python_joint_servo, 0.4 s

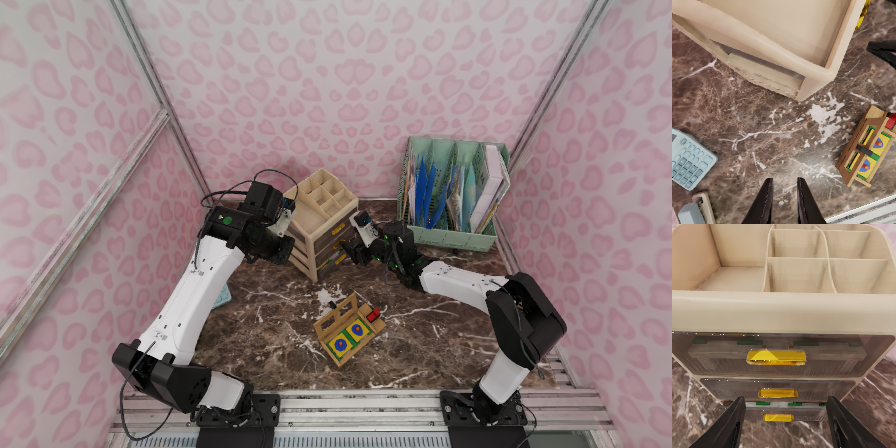R joints 35 100 60 20 -11 -5, 406 16 195, 65 69 -33, 73 -68 1, 65. L joints -20 83 96 -78 0 2, 298 195 282, 40 -15 -91, -38 -93 -1, 19. Camera -117 55 887, 64 1 -77, 0 -100 -1
right.servo_j([0.614, 1.751, 1.053, 0.354, -0.197, -0.092])
right.gripper.move(0.065)
left.servo_j([-0.347, 1.455, 1.680, -1.356, 0.001, 0.039])
left.gripper.move(0.019)

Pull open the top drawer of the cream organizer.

right.servo_j([0.643, 1.737, 1.161, 0.180, -0.159, -0.080])
right.gripper.move(0.066)
left.gripper.move(0.020)
